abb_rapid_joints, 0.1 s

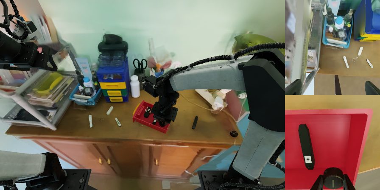R joints 44 106 71 -57 0 69, 229 -87 51, -3 -2 -100, -42 -91 3, 29. L joints 13 76 98 -84 6 12, 273 354 320, 47 0 -88, -1 -100 0, 94. Camera -79 -4 555, 69 2 -72, 1 -100 -1
T_ROB_R: MoveAbsJ [44.0,106.5,71.2,-57.0,-0.4,69.1], vmax, fine, tool0;
T_ROB_R: g_MoveTo 28.9;
T_ROB_L: MoveAbsJ [12.8,76.3,98.0,-84.0,6.2,11.6], vmax, fine, tool0;
T_ROB_L: g_MoveTo 93.9;

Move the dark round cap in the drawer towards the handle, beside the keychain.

T_ROB_R: MoveAbsJ [46.5,113.1,82.5,-61.8,-0.3,71.6], vmax, fine, tool0;
T_ROB_R: g_MoveTo 23.3;
T_ROB_L: g_MoveTo 94.0;
